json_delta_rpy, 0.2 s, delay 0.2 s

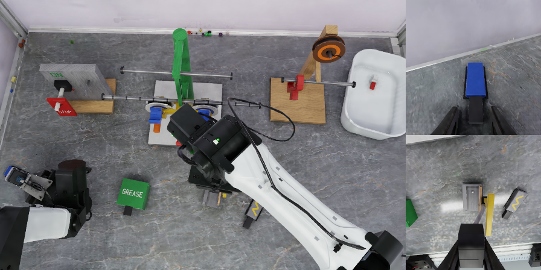R 274 -21 148, -2 0 -100, -16 -99 0, 22. L 280 441 13, 33 85 -41, 93 -37 -1, 37. Camera 142 2 817, 33 1 -94, 3 -100 0

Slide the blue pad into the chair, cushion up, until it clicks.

{"right": {"grip": 0.12}, "left": {"position": {"x": 4.0, "y": -0.1, "z": 4.3}, "rotation": {"roll": -0.1, "pitch": -0.8, "yaw": 0.0}}}
